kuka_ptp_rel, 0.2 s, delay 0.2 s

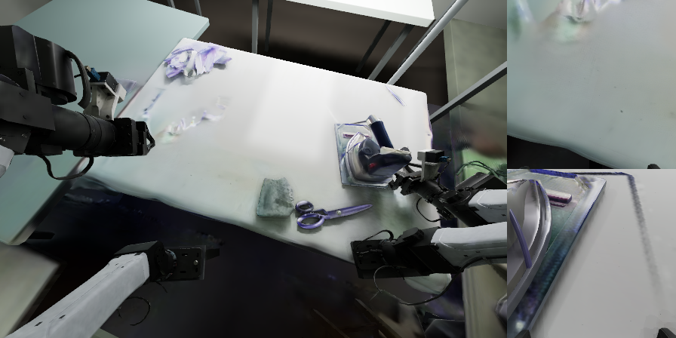R joints -54 100 17 28 -54 -49, 260 -435 12, 85 20 -48, 22 -98 -2, 78. L joints 6 67 67 -67 2 5, 258 329 215, 41 0 -91, 1 -100 0, 70. Camera 38 78 562, 39 -3 -92, -4 -100 2

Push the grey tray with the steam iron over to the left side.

R: PTP_REL {A1 0.30, A2 -0.97, A3 -0.24, A4 -0.09, A5 0.58, A6 0.08}
R: GRIP(79.9)
L: GRIP(70.2)
